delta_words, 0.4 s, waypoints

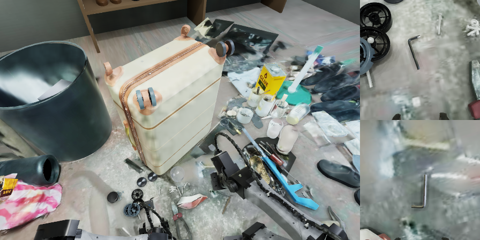R 164 778 302, -8 92 38, 99 1 17, 33. L -96 797 149, -14 76 63, 97 -3 25, 32. Camera 872, 0 78 63, 100 0 0

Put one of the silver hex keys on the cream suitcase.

R right 2 near 1 cw 1 tipright 1 close 1 L left 9 up 1 away 3 tipaway 2 tipleft 3 close 1
